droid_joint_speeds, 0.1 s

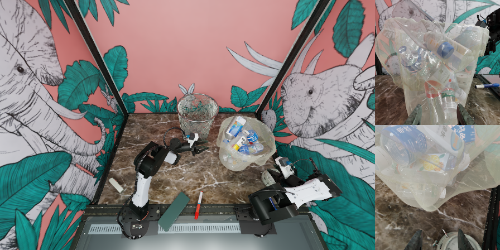R joints -75 61 50 -89 -57 -111, 169 -382 198, 78 30 -54, 44 -89 14, 37. L joints -36 121 53 85 57 -16, 321 -56 186, 1 -99 16, -100 -1 4, 37. Camera -101 61 890, 63 -1 -78, -1 -100 0

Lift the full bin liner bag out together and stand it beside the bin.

[0.00, 0.01, -0.02, 0.02, 0.00, -0.01, 0.59, 0.01, -0.04, -0.03, -0.06, -0.03, 0.05, 0.58]
